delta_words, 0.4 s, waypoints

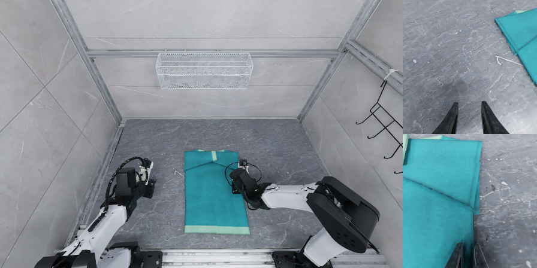R 184 781 365, -1 75 67, 100 0 1, 14. L -221 729 339, 18 71 68, 96 0 -26, 30. Camera 799, 0 77 64, 100 0 0

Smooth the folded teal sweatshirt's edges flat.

R right 0 tipaway 0 close 10 L right 0 tipaway 0 open 1
